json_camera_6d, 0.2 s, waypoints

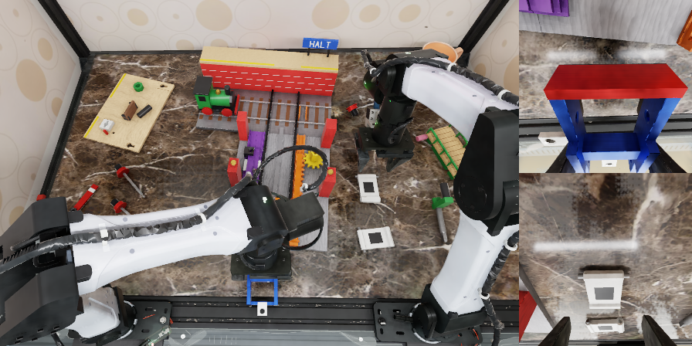R 264 -16 706, 2 68 73, 100 1 -4, 62. L 6 196 608, 4 63 78, 100 -1 -4, 59. Camera 702, -3 -43 -90
{"right": {"position": [0.264, -0.016, 0.706], "rotation": [0.034, -0.734, 0.678, 0.999, 0.011, -0.038], "gripper": 0.062}, "left": {"position": [0.006, 0.196, 0.608], "rotation": [0.016, -0.777, 0.629, 0.999, -0.014, -0.042], "gripper": 0.059}}

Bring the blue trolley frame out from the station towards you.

{"right": {"position": [0.264, -0.016, 0.706], "rotation": [0.037, -0.738, 0.674, 0.999, 0.012, -0.042], "gripper": 0.062}, "left": {"position": [0.008, 0.211, 0.619], "rotation": [-0.009, -0.756, 0.654, 1.000, -0.019, -0.008], "gripper": 0.019}}
